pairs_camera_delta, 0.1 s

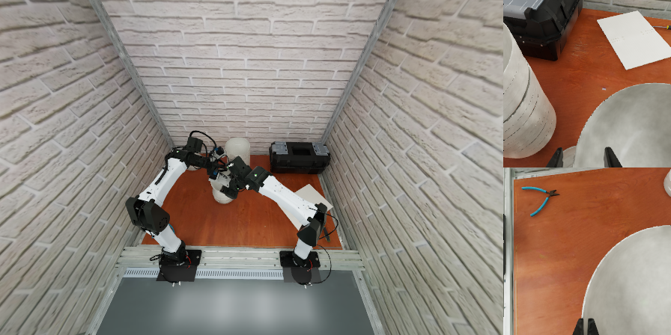R -138 109 677, -69 35 63, 18 -77 62, 3. L -142 -2 763, 80 21 57, 25 75 -62, 28. Camera 877, 1 -64 -77

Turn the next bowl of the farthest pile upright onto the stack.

R: grip=-3 | L: position x=+6 y=+5 z=+17 rotation rx=+0.1 ry=-1.5 rz=+0.5 grip=-1
